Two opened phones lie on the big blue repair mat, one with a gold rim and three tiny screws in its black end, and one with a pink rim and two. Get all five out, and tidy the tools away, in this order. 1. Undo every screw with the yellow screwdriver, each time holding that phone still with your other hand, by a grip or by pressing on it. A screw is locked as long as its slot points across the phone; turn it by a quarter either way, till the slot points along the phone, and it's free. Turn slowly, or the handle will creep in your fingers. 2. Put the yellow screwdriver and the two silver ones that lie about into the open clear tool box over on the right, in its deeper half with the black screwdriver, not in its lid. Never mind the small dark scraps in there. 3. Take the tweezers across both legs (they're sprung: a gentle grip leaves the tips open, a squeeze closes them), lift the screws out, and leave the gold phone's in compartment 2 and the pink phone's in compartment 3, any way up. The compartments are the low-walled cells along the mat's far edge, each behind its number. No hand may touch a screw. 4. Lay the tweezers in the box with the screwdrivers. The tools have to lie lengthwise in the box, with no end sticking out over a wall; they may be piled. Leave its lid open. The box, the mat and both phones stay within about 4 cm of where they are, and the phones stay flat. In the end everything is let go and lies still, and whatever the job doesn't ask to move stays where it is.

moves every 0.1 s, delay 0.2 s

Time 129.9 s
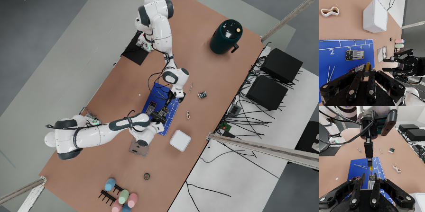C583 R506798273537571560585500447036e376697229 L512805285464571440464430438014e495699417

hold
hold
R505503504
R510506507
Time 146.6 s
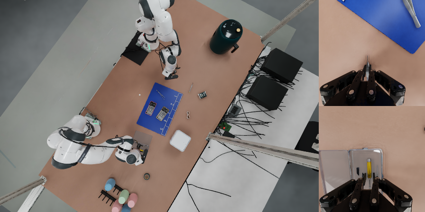C583 R450854188500600500469500405026e378700216 L525855373500600501401500484014e496693429

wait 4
R500496500 L499497500
R500494500 L499494500
R500488500 L499489500
R500483500 L499483500
R499474500 L498474501
R498467501 L498466502
R496463502 L497450502500498501490
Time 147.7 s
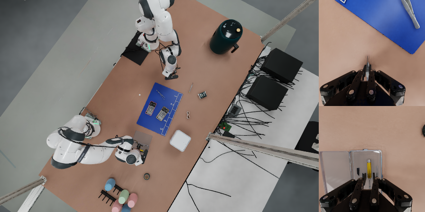C583 R450852187500600500469500405026e377699217 L525855372500600500401500485014e496693430

R496462503 L497437501498497502490
R498453507505501498510 L495431481493490505490
R499445510509502496510 L492431462489485508490
R510442527514503494510 L490444441486482511490
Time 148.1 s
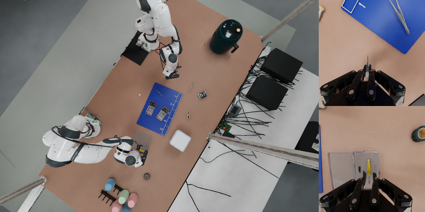C583 R451843186500600499468499405026e371695220 L526844371499600499402499482014e491690439

R519441541516503492500 L489460428486481513490
R531449557517503491500 L490473420487481514490
R539458566518503491500 L491482417489481515490
R544466571519503492500 L493487413490481516490
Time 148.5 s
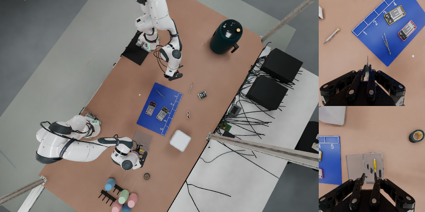C583 R454827193507599509464511407036e362691226 L523826353491598482408485464014e487688446

R546470572519503492500 L495489411490482517490
R548471572519502492500 L495489409490482519490
R549470571519502491500 L494487408490483520490
R549469571520502491500 L494486407491483521490
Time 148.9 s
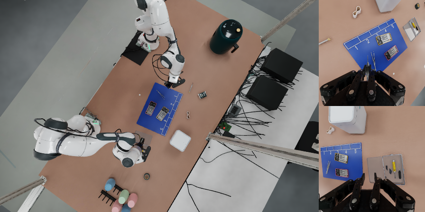C583 R467816215518595526460531414036e360690230 L520819325480591464423463448014e490691435

R550470571520502492500 L494484407491483521490
R551471570521502492500 L494485413492484520490
R553472570521502492500 L495486419493485520490
R555473570521502492500 L496489433494488518490
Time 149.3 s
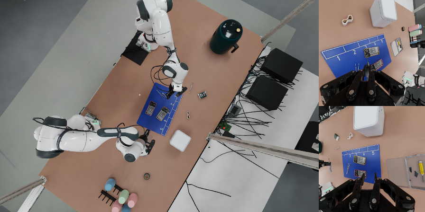C583 R478808233526589538460546421036e361690232 L519814302472583452439446442014e493696423

R556474571521502492500 L497490443495490516490
R554481566518501493500 L499492458496493513490
R552488561515501494500 L500493468497494511490
R547497550510501495500 L500494479499496508490
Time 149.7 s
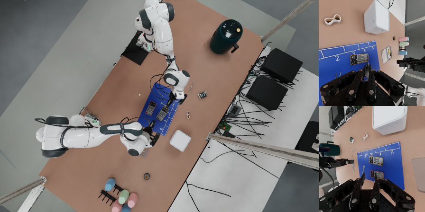C583 R492799257533577554460563433036e366692233 L517811282466574442456433440014e496702413

R542503543507501496500 L500495488500498506490
R535504533506501497500 L499496493500498505490
R529503526505501498500 L499496496500499504490
R523500516505502498500 L499497497500499504490
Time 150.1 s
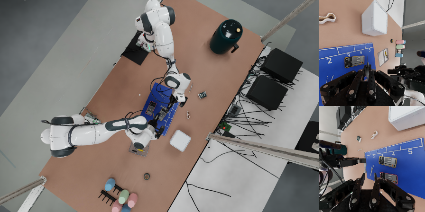C583 R500799268535574558463567436036e372694233 L517810278465572440460431440014e497704410

R519498509505502499500 L499497497500499504490
R515497506504502499500 L499497497500499504490
R514496505504502499500 L499497497500499504490
R513496505504502498500 L499497497500499504490
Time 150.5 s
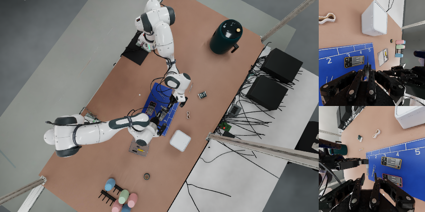C583 R503800272535573558463568437036e376696232 L517810278465572440460431440014e498704410

R513497505504502498500 L499498497500499504490
R512497505504501498500 L500499497
R512497505504501499500 L500500498
R512497505504501499500 L499501498
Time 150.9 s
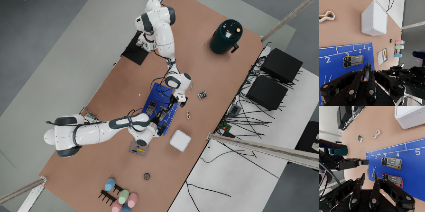C583 R503800272535573558463568437036e376696232 L517809277463571440462430440014e498704410

R512497505504501499500 L499500498
R512497505504501499500
R512497505504501499500
R511498505504501499500
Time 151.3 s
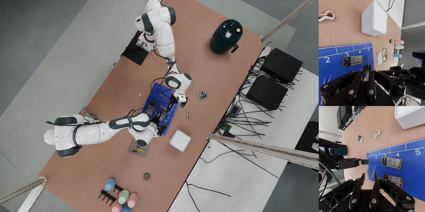C583 R504800272535573558463568437036e376696232 L517809277463571440463429440014e499704410

R508499504503501499500
R504500503
R502499502
hold
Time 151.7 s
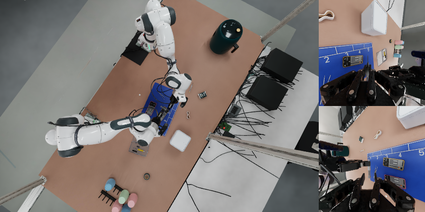C583 R506800273536571560462570440036e377697232 L517809277463571440463429440014e499705410

hold
hold
hold
hold
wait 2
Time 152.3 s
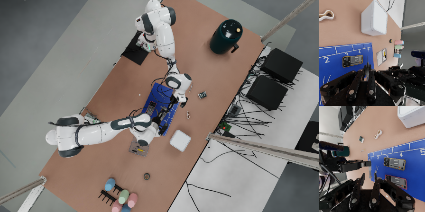C583 R506799274537571560462570440036e378697232 L517809277463571440464429440014e499705410

R499500498
R499500498
R499500498
hold
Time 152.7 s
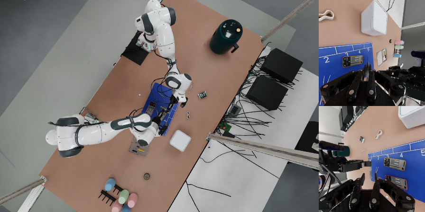C583 R507799274537571560463571440036e378697232 L517809277463571440464429440014e499705410

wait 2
R500504503
R502508506
R505514510
R508519514
R511522517
